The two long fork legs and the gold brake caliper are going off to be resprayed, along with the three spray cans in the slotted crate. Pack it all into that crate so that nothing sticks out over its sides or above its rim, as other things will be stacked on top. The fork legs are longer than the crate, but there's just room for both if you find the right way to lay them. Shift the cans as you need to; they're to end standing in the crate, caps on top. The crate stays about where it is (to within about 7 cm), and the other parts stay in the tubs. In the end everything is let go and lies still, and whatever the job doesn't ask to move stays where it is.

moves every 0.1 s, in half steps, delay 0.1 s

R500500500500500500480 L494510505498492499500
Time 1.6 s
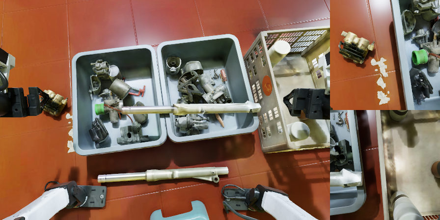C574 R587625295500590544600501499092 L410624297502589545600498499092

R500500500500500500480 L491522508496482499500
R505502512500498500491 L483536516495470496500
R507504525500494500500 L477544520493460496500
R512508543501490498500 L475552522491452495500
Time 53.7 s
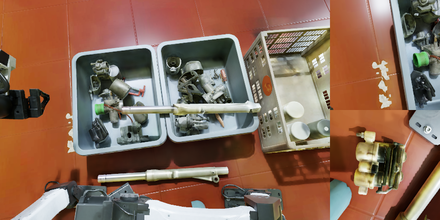C574 R470662224481597487446500584069 L410624297501588548600500498091

hold
hold
hold
hold
R501526496499504498523
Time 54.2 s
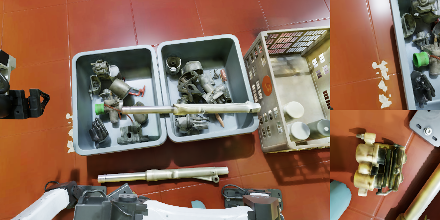C574 R470663224481597487446500584069 L410624297501588548600500498091

R501552490499508498523
R502580486500514494510
R515598484500518487500
R514592487501520490500
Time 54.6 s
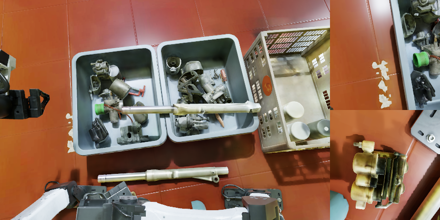C574 R467670221478597487447500585091 L410624297501588548600500498091

R514590494501518490500
R511582499503516490500
R510572503503512490500
R512564503503510490500
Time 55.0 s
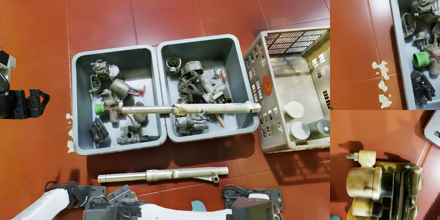C574 R467682219479597487452501588091 L410624297501588548600500498091

R512556503504508493500
R512550503504508493500
R513546504504506493500
R513542506504506493500
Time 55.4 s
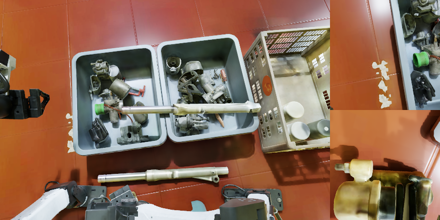C574 R466687218480597488453501588091 L410624297501588548600500498091

R515536506504506495500
R510532507504506495500
R507530506503506497500
R501530504502506499500
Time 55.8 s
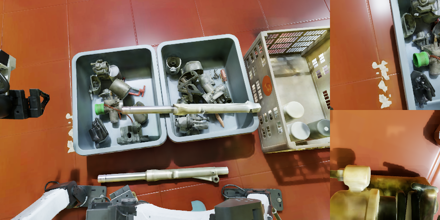C574 R465689218480597488453501588091 L410624297501588548600500498091

R501526504502506499500
R507526504503506497500
R512526503502504494500
R512526503502504494500
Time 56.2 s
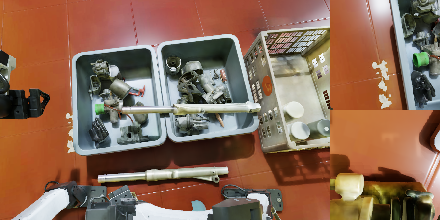C574 R464690218478597488453500588091 L410624297501588548600500498091

R512526503502504494500
R512524503502504494500
R512526503502504494500
R512524503502504494500
R512526503502504494500
R512526503502504494460
R512524503502504494460
R513526504502504494460
R514526502500504494460
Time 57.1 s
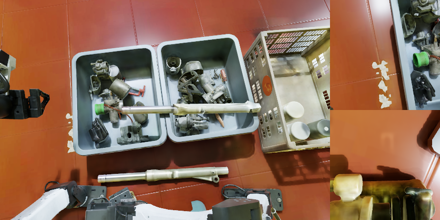C574 R463690218477597489453499588074 L410624297501588548600500498091

R514526502500504494460
R516526503500504494490
R516526503500504494490
R516526503500504494490
R516526503500504494490
R512500501499504496490
R508474500499504498490
R502446501499504502490
R492418498498504508490
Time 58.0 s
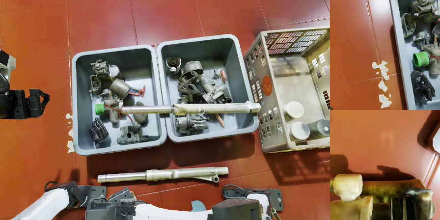C574 R464690218479597489453500588074 L410624297501588548600500498091

R480386498497504516490
R468356497498504522490
R473330515498506527490
R475354515498506529490
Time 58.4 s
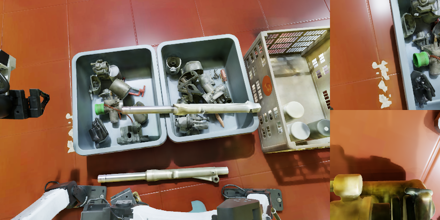C574 R467683218486598489454503589074 L410624297501588548600500498091

R493348531500508529490
R509362553503512526490
R517370576505516526490
R522382588506518529490
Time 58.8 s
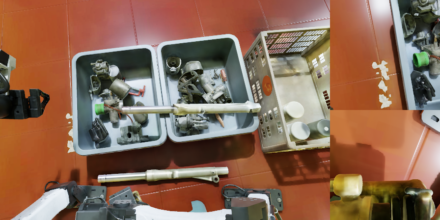C574 R469673222486599490456503590074 L410624297501588548600500498091

R517402570507514527490
R533418564509512519490
R547430566510512515490
R558430573511512514490
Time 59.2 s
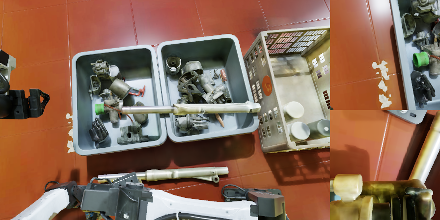C574 R473666233481598493464500593074 L410624297501588548600500498091

R545430566510512515490
R545426566512512516490
R552430563512512516490
R565432569513514514490
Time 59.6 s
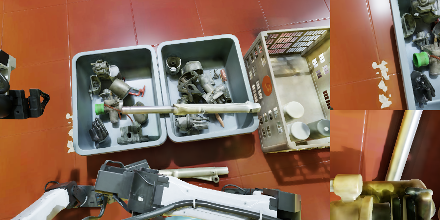C574 R479663241480598496470498595074 L410624297501588548600500498091

R553436560513510514490
R554436558514510515490
R558438559514510515490
R570438567515514513490
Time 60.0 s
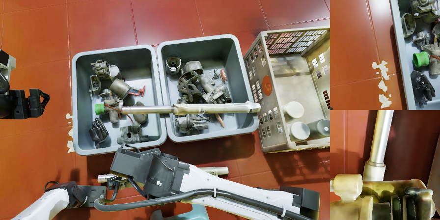C574 R487659250480598500476495597074 L410624297501588548600500498091

R557440554515512513490
R559442553515510513490
R563444554515510513490
R576446562516514511490
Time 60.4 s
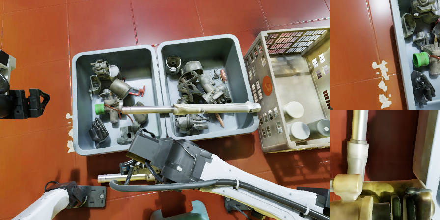C574 R496656259480598505483491598074 L410624297501588548600500498091

R561448547515510513490
R562448545517510511490
R567448547516510509490
R579448557516512509490
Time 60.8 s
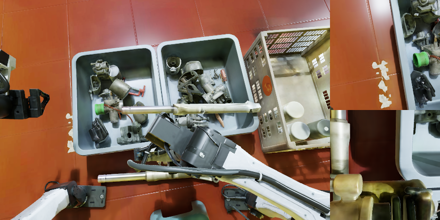C574 R505653267479597509490488599074 L410624297501588548600500498091

R564452546516510509490
R563452542518508510490
R569454541518508510490
R581452549519512508490
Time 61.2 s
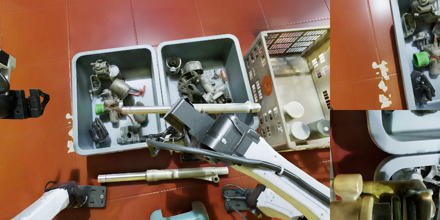C574 R513651274479597514495485599074 L410624297501588548600500498091

R564454536517508507490
R563454535517508507490
R568454539517508507490
R580450547519512508490
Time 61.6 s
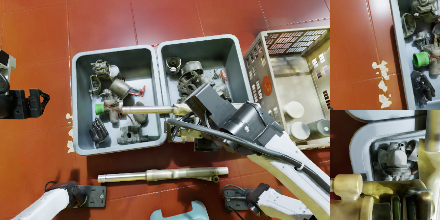C574 R524649282481597518503482598074 L410624297501588548600500498091

R561450533519508508490
R560450530520506510490
R564448536520506510490
R577444544522510509490
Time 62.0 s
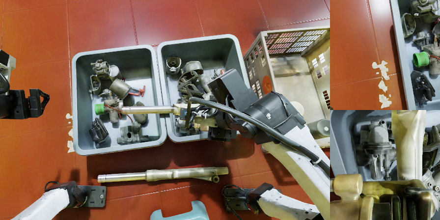C574 R533647288482596521509480598074 L410624297501588548600500498091

R557446534521506506490
R553442532523504507490
R558436538524506509490
R571432548527510508490
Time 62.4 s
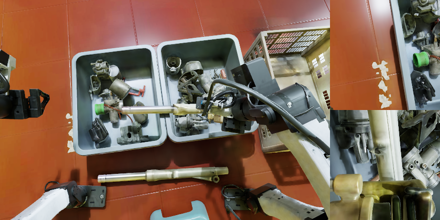C574 R544647294484596524514479597074 L410624297501588548600500498091

R553434541527506508490
R551436540525504507490
R553438545525506507490
R567436555527510506490
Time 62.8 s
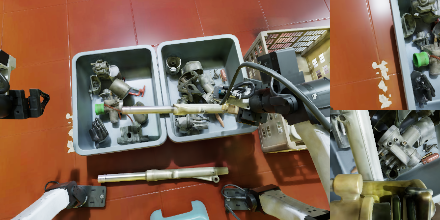C574 R554644299484594529521475595074 L410624297501588548600500498091

R551444544524506505490
R551444546524504505490
R554440549525506505490
R568438558528508504490
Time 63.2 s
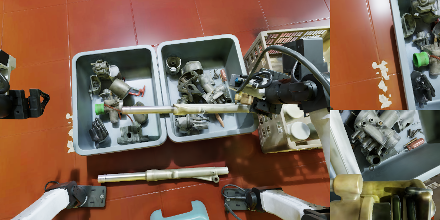C574 R563642306485593532527472592074 L410624297501588548600500498091

R551440544527506502490
R551440544527506502490
R557440548526506504490
R573436557529510502490
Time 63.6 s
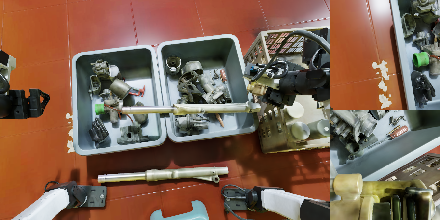C574 R573640312486592536532469590074 L410624297501588548600500498091

R557440546527508502490
R554440543527506502490
R557436546527506502490
R571432555529510500490
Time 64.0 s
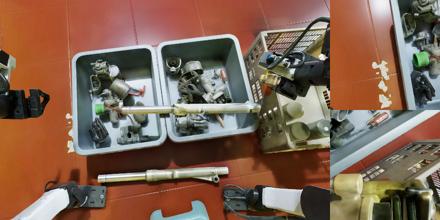C574 R583640319488591540538467586074 L410624297501588548600500498091

R556436542527508500490
R555438541527508500490
R560434545529508500490
R572432553532510499490
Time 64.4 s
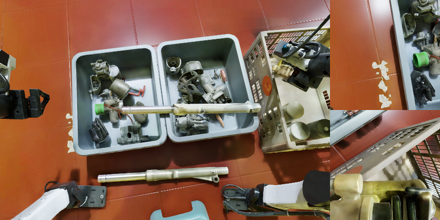C574 R593639325490589544543464583074 L410624297501588548600500498091

R559434540528508498490
R557434540526508497490
R562430545528508498490
R573428549530510498490
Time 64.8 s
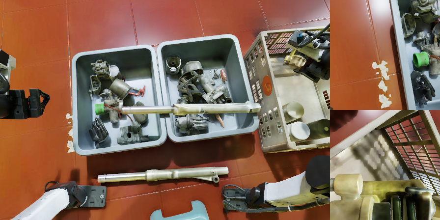C574 R604638334493587549549460578074 L410624297501588548600500498091

R559432534526510497490
R559436532525510499490
R561434539525510499490
R574434545527512500490
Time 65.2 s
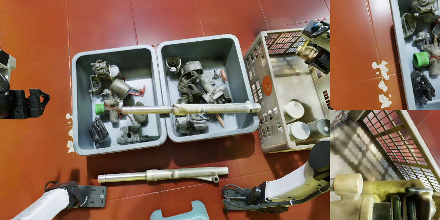C574 R613638339495585552553458574074 L410624297501588548600500498091

R559438532523510499490
R542466519514508502490
R529486515507506504490
R530504519502506507490
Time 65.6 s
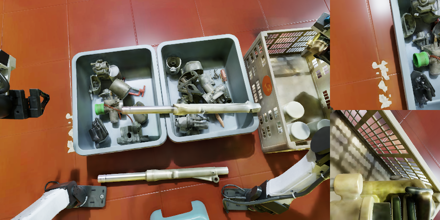C574 R622641345497585552556458571074 L410624297501588548600500498091

R527518514500506508490
R521524508498506508490
R513520504496506507490
R510496501501506504490
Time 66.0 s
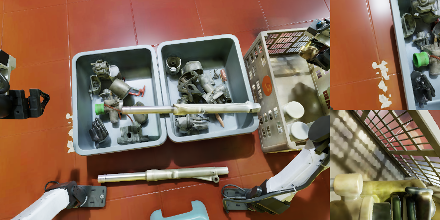C574 R624656346491591541560472575074 L410624297501588548600500498091

R511500505503506503490
R512506508503506503490
R513522506499506504490
R512520503499504504490
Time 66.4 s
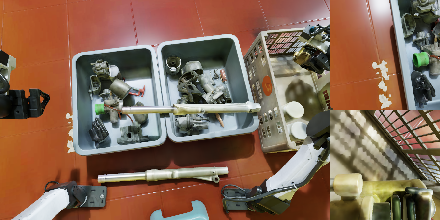C574 R624664346488593535561479576074 L410624297501588548600500498091

R512532503497504503490
R510532501497506503490
R511538499498506501490
R509528498498506501490
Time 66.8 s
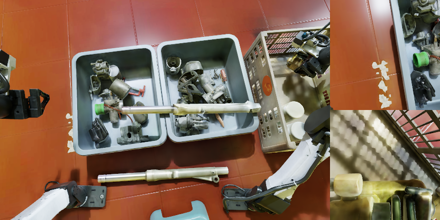C574 R624675347486595529561485577074 L410624297501588548600500498091

R509524497499504502490
R509514498502504501490
R508508500
R509504498502504499490
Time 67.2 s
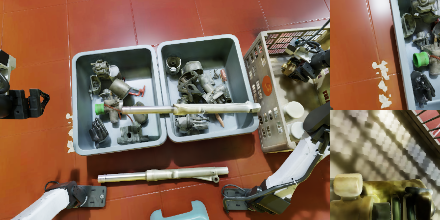C574 R624683346485595525562489578074 L410624297501588548600500498091

R509498498
R510492501
R510490503504504499490
R510488503504504499490
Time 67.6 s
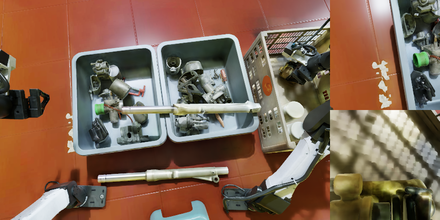C574 R624688345484596523562491578074 L410624297501588548600500498091

R510490503504504499490
R510492503504504499490
R510492503504504499490
R510492503504504499490
R510492503504504499490
R510492503504504499490
R508492500
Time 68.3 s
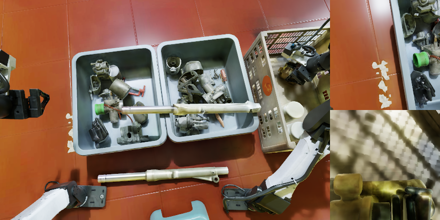C574 R625689345484596523562491578074 L410624297501588548600500498091

R508492500
R508492500
R508494500
R508492500
R506492500504502499518
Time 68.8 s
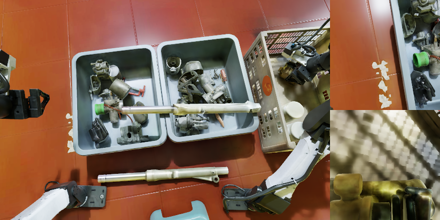C574 R625689345485596523563491577074 L410624297501588548600500498091

R506492500504502499518
R507492498502502501515
R503490490
R502488492
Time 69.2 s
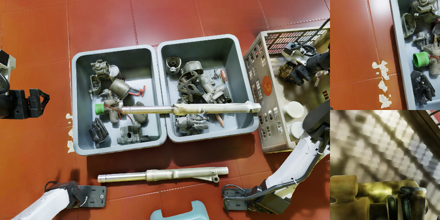C574 R625689347486596526563489577090 L410624297501588548600500498091

R504488493
R504488493
R504488493
R504462493
R503436488500502500500
R507410496507502496500
R509400498510502495500
R509372497519502491500
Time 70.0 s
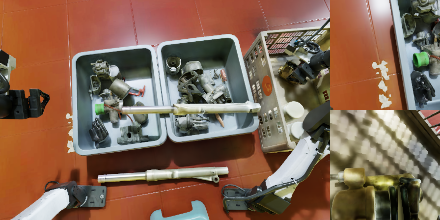C574 R625683345485596524563491577090 L410624297501588548600500498091

R512344503529502486500
R509322498536502484500
R507352498531502488500
R506348493533502487500
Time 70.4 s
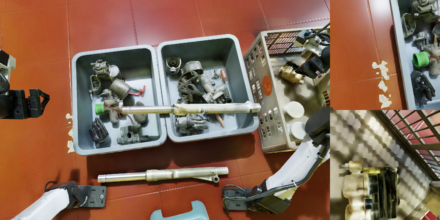C574 R625666347490593534562479575090 L410624297501588548600500498091

R496350486533500487500
R485338481536498484500
R459364469527492485500
R431408457513488491500
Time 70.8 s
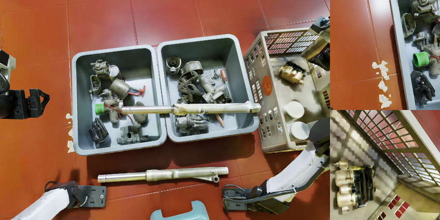C574 R625643346498586551559460570090 L410624297501588548600500498091

R416454452501484496500
R432480469497486497500
R434486468495486496500
R433486459495486496500
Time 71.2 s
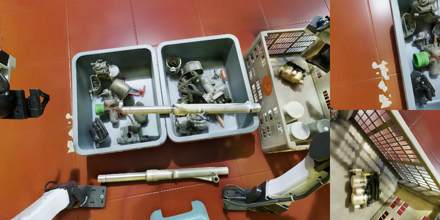C574 R614639341495586551555460573090 L410624297501588548600500498091

R419482451493484494500
R437474460498486493500
R439476459496486493500
R436486454492486493500
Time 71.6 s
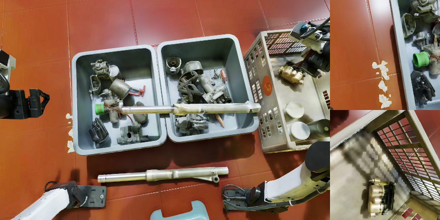C574 R603639337491587548549462579090 L410624297501588548600500498091

R422492446490484493500
R438488455493488494500
R441484453494488492500
R438488450492488493500
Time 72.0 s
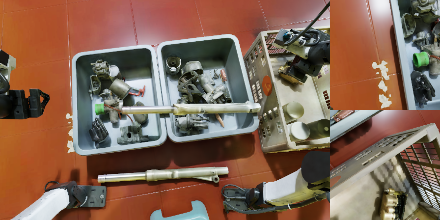C574 R592639333488589543541465584090 L410624297501588548600500498091

R425492444490486493500
R443492454491492495500
R445490452491494495500
R442492449491492495500
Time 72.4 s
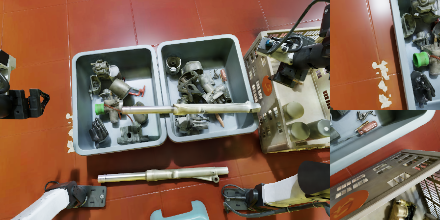C574 R580639327485591538533469589090 L410624297501588548600500498091

R427494443489490495500
R447490453493494496500
R449490454493494494500
R446494451492494493500
